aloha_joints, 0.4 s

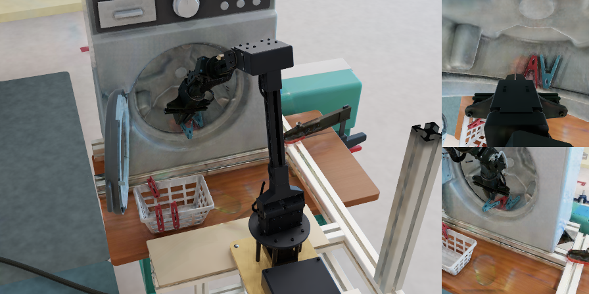R joints 7 16 20 26 29 -21, 381 80 143, 40 27 -88, 17 -96 -22, 2. Camera -645 296 915, 74 -22 -63, -29 -96 0
[0.118, 0.285, 0.357, 0.459, 0.498, -0.371, 0.04]

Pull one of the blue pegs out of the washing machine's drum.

[0.070, 0.187, 0.487, 0.252, 0.545, -0.197, 0.00]
